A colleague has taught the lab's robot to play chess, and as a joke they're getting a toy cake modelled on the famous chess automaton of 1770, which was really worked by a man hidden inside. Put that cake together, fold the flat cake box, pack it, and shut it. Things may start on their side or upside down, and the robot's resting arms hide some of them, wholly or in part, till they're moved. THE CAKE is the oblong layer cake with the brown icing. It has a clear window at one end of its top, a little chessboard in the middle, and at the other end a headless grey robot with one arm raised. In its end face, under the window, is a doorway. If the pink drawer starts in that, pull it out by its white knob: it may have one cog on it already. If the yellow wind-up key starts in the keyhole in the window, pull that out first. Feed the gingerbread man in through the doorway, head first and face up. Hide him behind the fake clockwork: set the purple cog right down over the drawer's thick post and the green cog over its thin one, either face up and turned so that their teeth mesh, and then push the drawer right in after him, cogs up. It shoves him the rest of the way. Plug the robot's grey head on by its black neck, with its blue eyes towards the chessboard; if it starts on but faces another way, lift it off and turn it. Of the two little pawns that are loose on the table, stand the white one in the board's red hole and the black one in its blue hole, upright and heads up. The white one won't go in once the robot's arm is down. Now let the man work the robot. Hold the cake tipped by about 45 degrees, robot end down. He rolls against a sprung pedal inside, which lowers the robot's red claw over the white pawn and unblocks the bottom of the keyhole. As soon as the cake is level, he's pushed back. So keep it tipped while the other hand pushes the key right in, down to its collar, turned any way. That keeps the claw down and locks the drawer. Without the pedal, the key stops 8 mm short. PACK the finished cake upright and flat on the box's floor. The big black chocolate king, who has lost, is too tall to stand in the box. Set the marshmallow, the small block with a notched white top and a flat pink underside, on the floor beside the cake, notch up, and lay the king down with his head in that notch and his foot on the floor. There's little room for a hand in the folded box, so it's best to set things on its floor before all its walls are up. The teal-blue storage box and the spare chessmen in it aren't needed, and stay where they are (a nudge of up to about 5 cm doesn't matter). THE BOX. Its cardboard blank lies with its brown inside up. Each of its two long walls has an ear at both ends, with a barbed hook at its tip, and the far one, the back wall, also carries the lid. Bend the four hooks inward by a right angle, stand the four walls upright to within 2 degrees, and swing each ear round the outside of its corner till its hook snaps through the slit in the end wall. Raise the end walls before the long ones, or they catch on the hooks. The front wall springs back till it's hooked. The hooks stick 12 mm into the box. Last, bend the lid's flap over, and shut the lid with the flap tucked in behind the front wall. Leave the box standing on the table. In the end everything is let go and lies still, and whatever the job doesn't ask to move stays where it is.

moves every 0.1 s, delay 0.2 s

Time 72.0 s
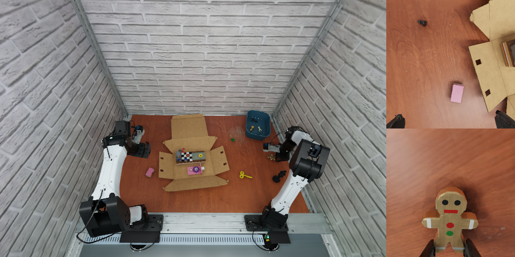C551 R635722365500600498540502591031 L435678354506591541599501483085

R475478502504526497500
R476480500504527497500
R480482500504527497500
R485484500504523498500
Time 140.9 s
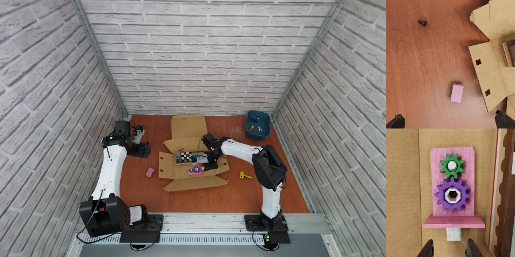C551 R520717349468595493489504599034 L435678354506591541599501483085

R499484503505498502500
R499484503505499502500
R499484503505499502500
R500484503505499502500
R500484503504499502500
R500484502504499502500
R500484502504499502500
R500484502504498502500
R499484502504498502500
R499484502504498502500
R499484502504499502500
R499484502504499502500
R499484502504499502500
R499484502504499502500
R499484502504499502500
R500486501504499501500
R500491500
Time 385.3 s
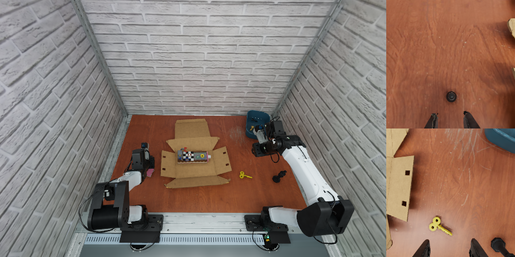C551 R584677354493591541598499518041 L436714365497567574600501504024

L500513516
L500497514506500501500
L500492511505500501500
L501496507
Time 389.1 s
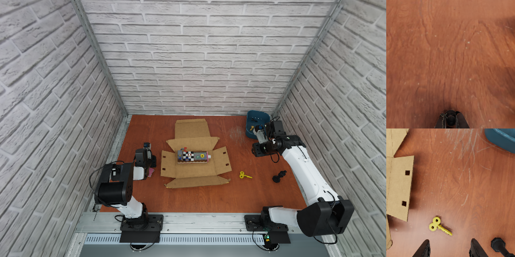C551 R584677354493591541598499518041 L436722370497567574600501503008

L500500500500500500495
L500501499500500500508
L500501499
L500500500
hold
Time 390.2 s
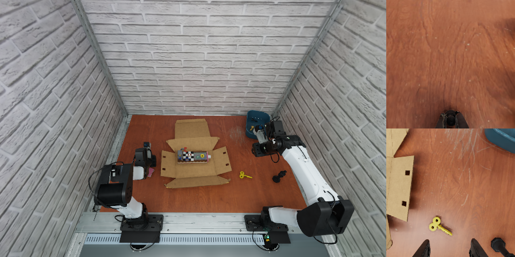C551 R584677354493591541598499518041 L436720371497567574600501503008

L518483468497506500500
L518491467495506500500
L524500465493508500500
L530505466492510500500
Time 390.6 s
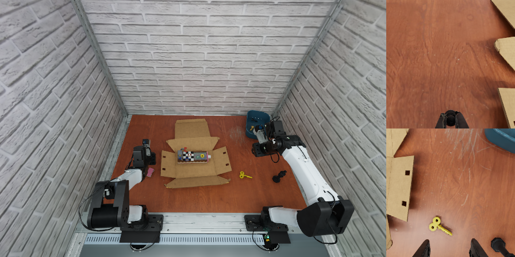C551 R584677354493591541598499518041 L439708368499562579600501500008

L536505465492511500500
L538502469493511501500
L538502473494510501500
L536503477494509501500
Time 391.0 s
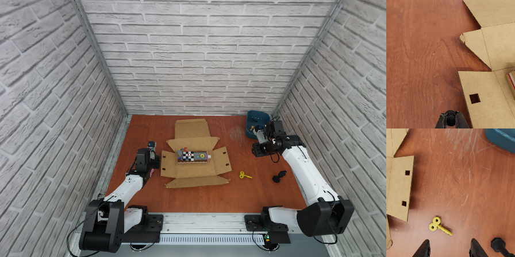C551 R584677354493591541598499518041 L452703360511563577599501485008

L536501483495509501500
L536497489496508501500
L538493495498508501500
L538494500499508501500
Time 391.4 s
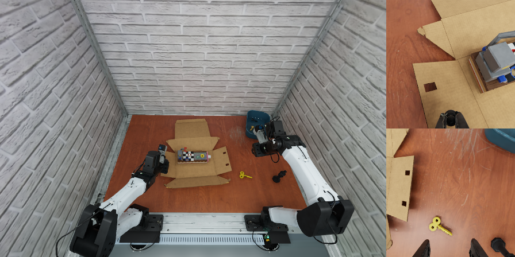C551 R584677354493591541598499518041 L464703355520566573596501473008

L537498503498508501500
L536498505499507501500
L535497512500507500500
L532496516502506499500
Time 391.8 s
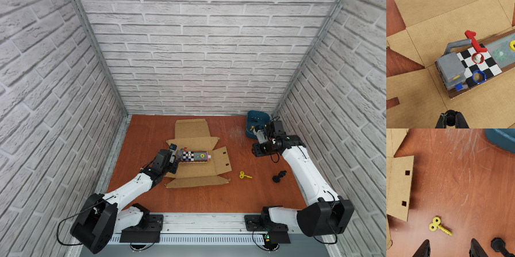C551 R584677354493591541598499518041 L478702354528568568592501461008

L522496515502503499500
L519497513502503499500
L517497512502503499500
L516499512502503499500
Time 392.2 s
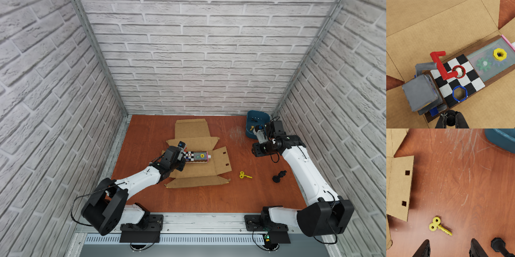C551 R584677354493591541598499518041 L488703358532569565589501455008

L512498508502503499500
L509501505502502499500
L507502503502502499500
L506505502
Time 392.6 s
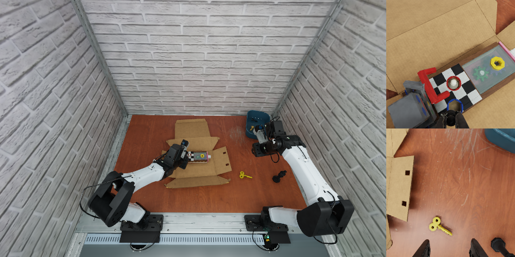C551 R584677354493591541598499518041 L491704361533568565589501454008

L505506502
L504508501
L503510499
L502509498
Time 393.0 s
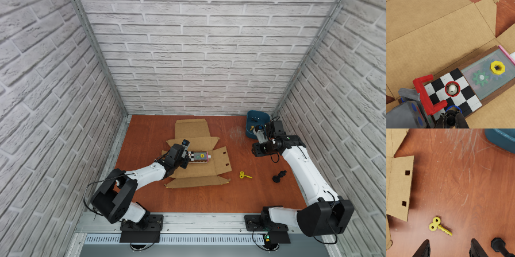C551 R584677354493591541598499518041 L492705363534567566589501454008

L501508496
L500508495
L500508494
L499509493
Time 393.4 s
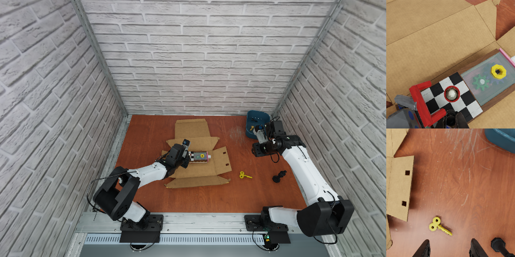C551 R584677354493591541598499518041 L493705364535566567589501454008

L499509493
L498509493
L499509493
L499509493
L498509493
L498509493
L498509493
L498509494
L498509494
L499507495
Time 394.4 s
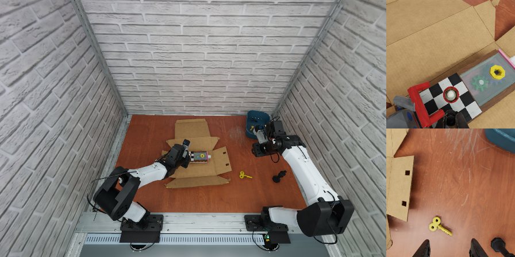C551 R584677354493591541598499518041 L494706364535566567589500454008

L499505496
L499505496
L499505496
L499505496
L499505496
L499505496
L499505496
L500504496
L500503497
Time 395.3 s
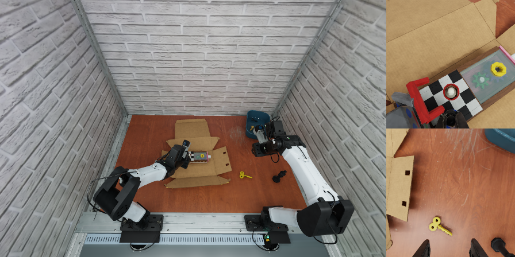C551 R584677354493591541598499518041 L493707363534566566589501453008

L501501498
hold
hold
hold
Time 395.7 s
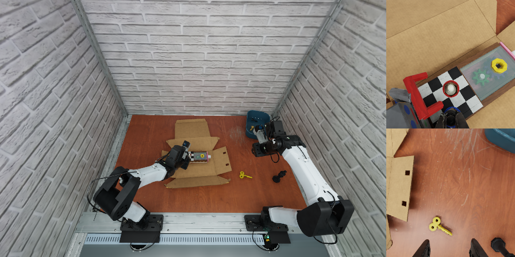C551 R584677354493591541598499518041 L493707362534567566588501453008

L501503499
L501508499501501499500
L501510499
L501508499
L502501501
L502497503
L502497502
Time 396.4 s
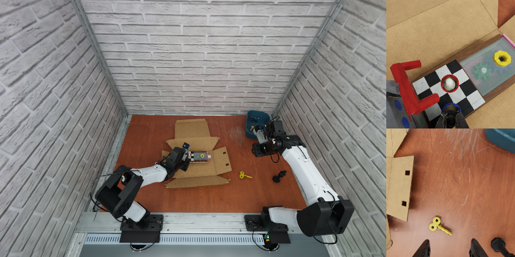C551 R584677354493591541598499518041 L493711362534567565588501453008

hold
hold
hold
L501502500
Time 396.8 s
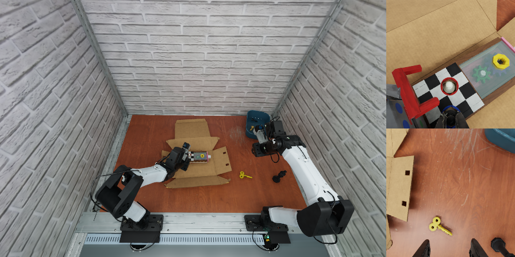C551 R584677354493591541598499518041 L493710362535566566588501452008

L501504501500500501500
L500507500
L500510500498500501500
L499508501
L499506501
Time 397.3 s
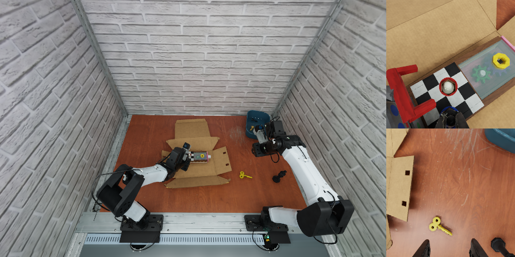C551 R584677354493591541598499518041 L493711362535567566588501452008

L499502501
hold
hold
L499501501500499500514
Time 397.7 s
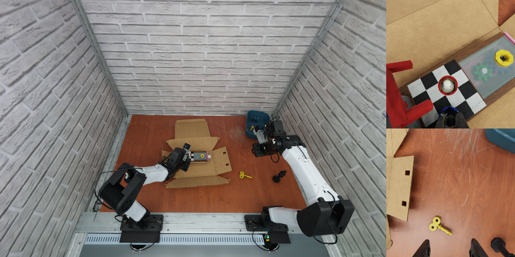C551 R584677354493591541598499518041 L494713362535567565588501452008

L499501501500499500514
L499501500500499500509
hold
L499502500
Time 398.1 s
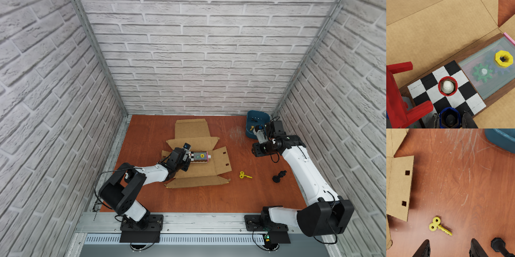C551 R584677354493591541598499518041 L494713362535567565588501452021

L499502500
L498502500
L498502500
L498502499
L498502499
L498502500
L499501500
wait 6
R497509496497492498506 L497494495
R495518493494485495506 L494487490
R493527489492478493507 L491480486
R492533486489475492500 L489475484
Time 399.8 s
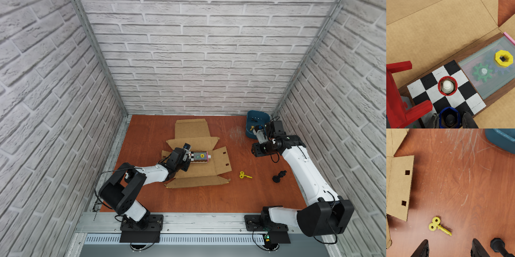C551 R584677354493591541598498521045 L494713362535567565588501452022

R490532486489473493507 L481478477498498501500
R489529486490473494505 L473485470495497503500
R491523488492478495500 L474494473494497503500
R491521487493480496500 L468496475492495504500
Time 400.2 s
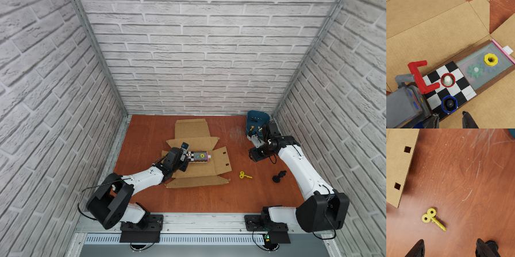C551 R583685351493595531591493541054 L491704358536565567588501452022

R491520488493481496500 L463497476490494505500
R491523487492480496500 L456494474489493505500
R493518490493485497500 L467496479492495503500
R494518491493485497505 L468495481491496503500
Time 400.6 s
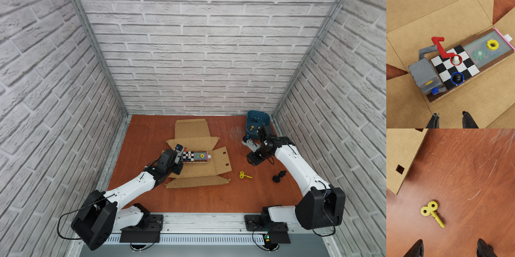C551 R582691349493597524582492557055 L482700351532569565590501455022

R494517490494485496505 L466493483490497504500
R493521488493483496500 L460486483490496504500
R494518489493486496500 L471482487493498502500
R495518490493485496500 L472482488493498502500
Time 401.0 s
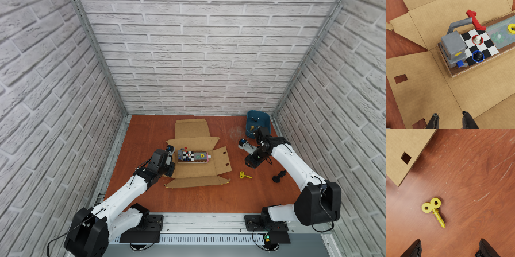C551 R580695347493598519573492568059 L471698347524575562593500463022

R495518490493484496500 L469484488491498503500
R495521488493482495500 L461480489490497503500
R496518489494486496500 L472481490493499502500
R496518489493485495500 L474483491492500502500
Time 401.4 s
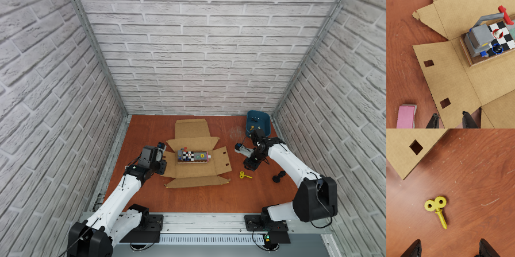C551 R579700345494599513563494577059 L460693346518579558595500470022

R496518489493485495500 L473485492490500502500
R496521488492483495500 L465481496489497503500
R497518488493486496500 L474483496492499502500
R498521489494488496500 L480485498492500501500
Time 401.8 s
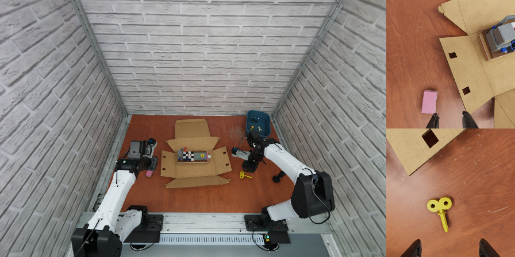C551 R577704344497600508552495585059 L448687346512584553597501476022

R498523491495490497500 L484488500492501501500
R499526491495492497500 L483486504493499501500
R499523492495493498500 L485486503494499500500
R499515494497495499500 L491490498496500500500
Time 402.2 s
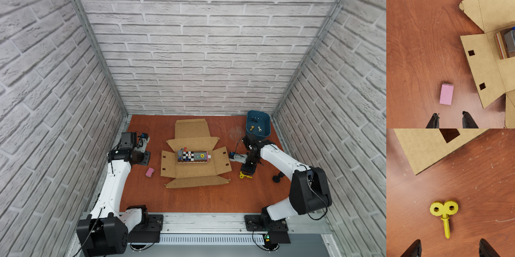C551 R577710342499600504543497590059 L440683349508588547598502480022

R498509494498496499500 L494491499497500499500
R499506494497497499500 L497493500497501499500
R499505492497497499500 L496491503
R500505492496497499500 L496491504498500499500
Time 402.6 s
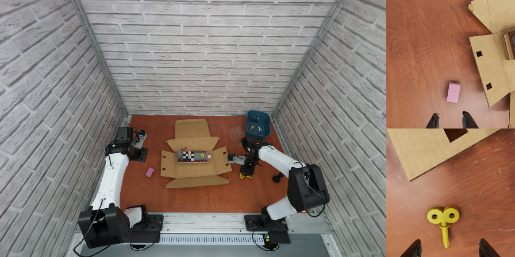C551 R576713342500600504540496591059 L437681351506589544598502482022

R500505492496497499500 L496491503
R500505491496498499500 L496491503498500500500
R500505491496498499500 L495491503
R500505491496498499500 L497493500
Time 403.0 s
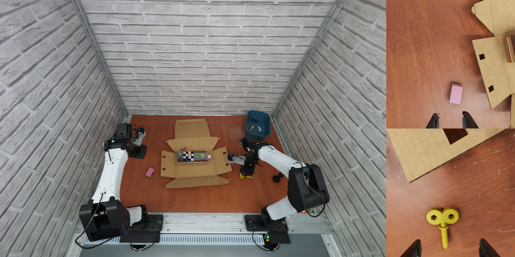C551 R576713343500600504540496592059 L435680353506590543598502482022

R500505491496498499500 L497494498
R500505491496498499500 L498495496
R500505491496498499500 L498495496
R500504492496498499500 L498494496
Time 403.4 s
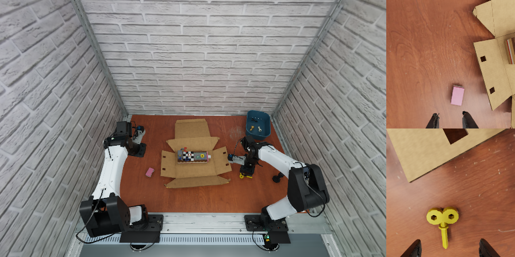C551 R576713343500600504540496592059 L435679355506590542598502482022

R500503493497499499500 L498494497
R501502495 L498494497
R501501495 L498494497
R501501496 L499495497
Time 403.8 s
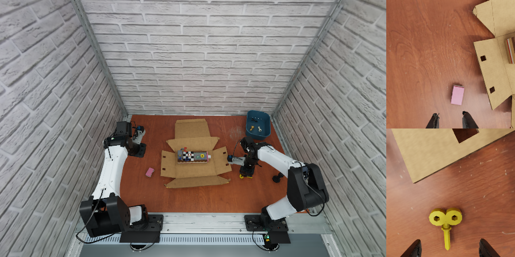C551 R576714342500600503538497592059 L435679355506591542598502482022

R501500496 L499495497
R501500496 L499495497
R501500496 L499496497
R501500496 L499496497
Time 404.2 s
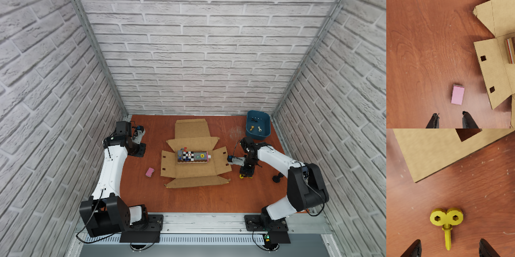C551 R576714341501600502538497592059 L435679355506591542598502482022

R501500496 L499496498
R500500497 L499496498
R500500498 L499496498
L500496498
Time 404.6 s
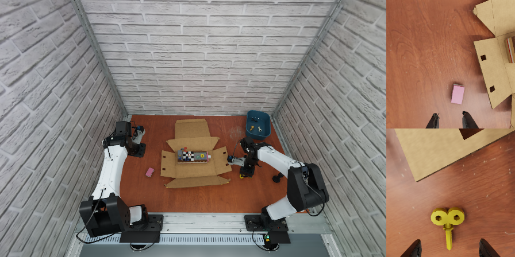C551 R576715341501600502538498592059 L435679354506591542598502482022

L500496498
L500497498
L500497498
L500497498
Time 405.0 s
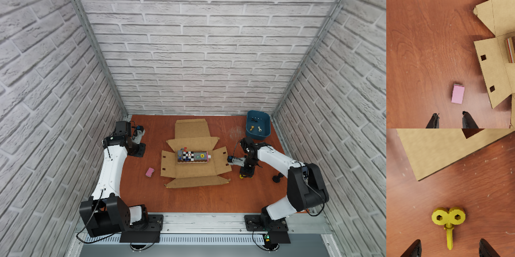C551 R576715340501600501538499592059 L434679354506591541598502482022

L500497499
L500497499
L500497499
L500497499
L500497499
R499511501500498500500 L500498499
R497532501500496500500 L500498499
R496541501500495500500 L501499499
R496531505501495500500 L501499499
R496512512505497501500 L501499499
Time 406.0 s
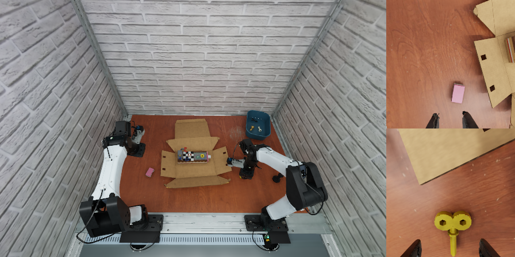C551 R576720338502600498537501593059 L434678354506591542598502482022

R496508512505498502500
R496508512505499502500 L501498499
R496508511504499502500
R496508510503499502500
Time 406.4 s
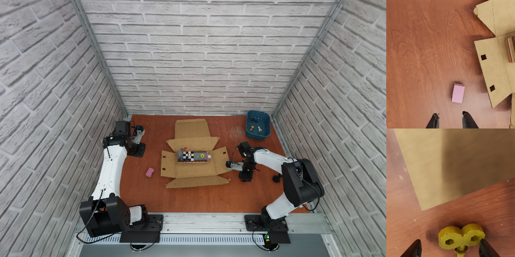C551 R576723338503600497535502594059 L434678354506591542598502482022

R497508508503499502500
R497508507502499502500
R497508506
R497508506
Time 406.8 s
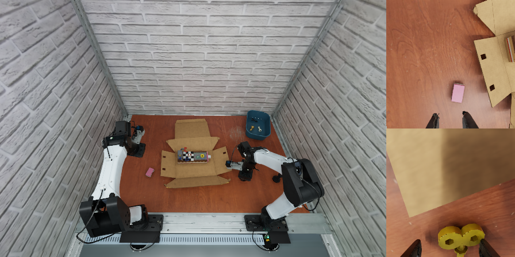C551 R576723339503600499535500594059 L434678354506591541598502482022

R497508505
R498508505
R498507505
R498507505
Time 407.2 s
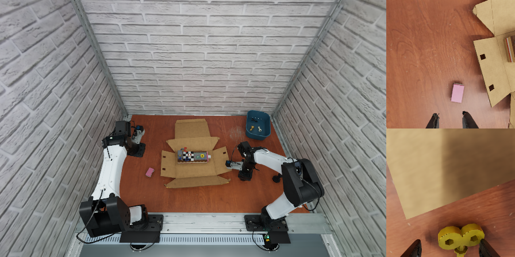C551 R576723339503600500535500594059 L435678354506591541598501482022

R498507505
R498507505
R498507505
R498507505
R498507505
R498507505
R497507505
R497507505
R498507505
R498507505
R497507505
R498507504
R498507505
R498507505
R498507505
R498507504
R498508504
R498507504
R497507505
R498507505
R498507504
R498507504501499502493
R497507505501499502493
R497507504500499502486
R497507502500499502486
R497507500499499502486
R497507498498499502490
